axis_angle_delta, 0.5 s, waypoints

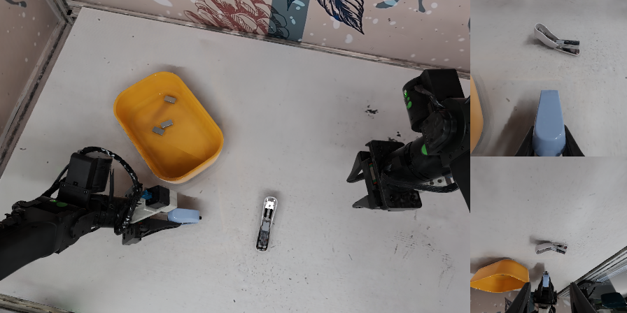R 357 -162 178, -11 32 -94, -96 -29 1, 41. L 274 151 49, 20 -81 -56, -96 -29 7, 27. Camera 157 5 760, 35 7 -93, 21 -98 0

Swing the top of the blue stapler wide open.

right position: -1.8 6.1 0.2; rotation: 0.95 0.29 0.06 3.4; gripper: 4.2
left position: 2.1 -6.4 5.1; rotation: -0.48 -0.86 0.18 4.7; gripper: 0.0
